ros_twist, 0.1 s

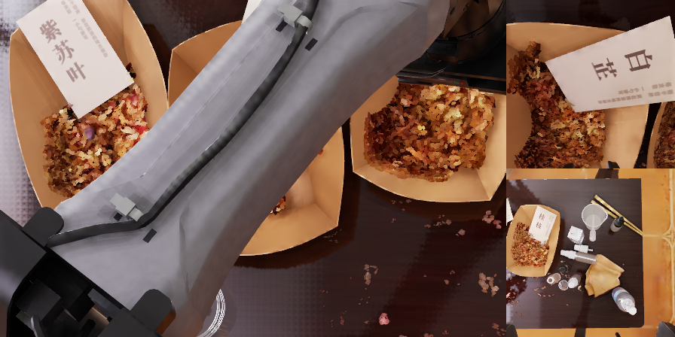R 273 -272 319, 47 1 -88, 1 -100 -1, 92. L 386 -23 77, 4 -2 -100, -15 -99 1, 22. Camera 173 -61 752, 20 25 -95, 5 -97 -25

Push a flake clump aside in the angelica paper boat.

right_twist: {linear: {x: 0.000, y: 0.000, z: 0.000}, angular: {x: 0.00, y: 0.00, z: 0.00}}
right_gripper: {position: 0.092}
left_twist: {linear: {x: -0.002, y: 0.002, z: -0.089}, angular: {x: 0.03, y: 0.00, z: 0.01}}
left_gripper: {position: 0.022}
